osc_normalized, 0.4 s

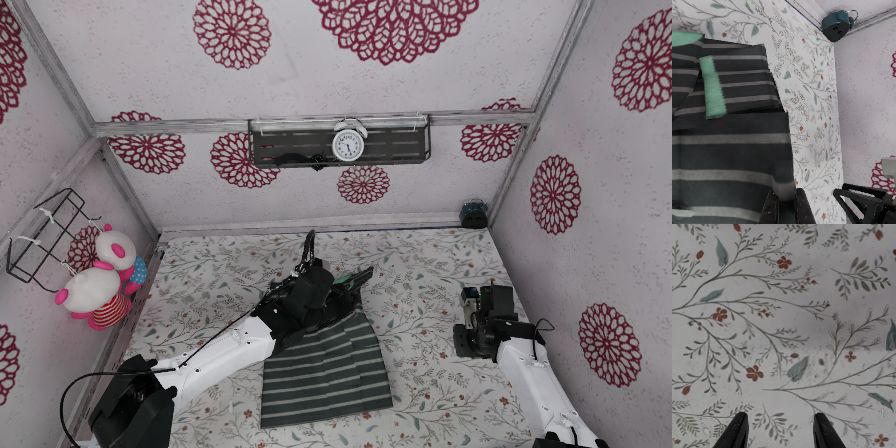R 292 -347 98, 40 0 -91, -1 -100 0, 40. L 369 -84 179, 53 -64 -56, 0 -66 75, 11. Camera -61 -44 887, 69 -1 -72, -3 -100 -2

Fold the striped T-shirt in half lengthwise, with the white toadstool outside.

[0.000, 0.000, 0.000, 0.000, 0.000, 0.000, 0.13, 0.028, -0.311, 0.263, 0.112, -0.005, -0.011, 1.00]
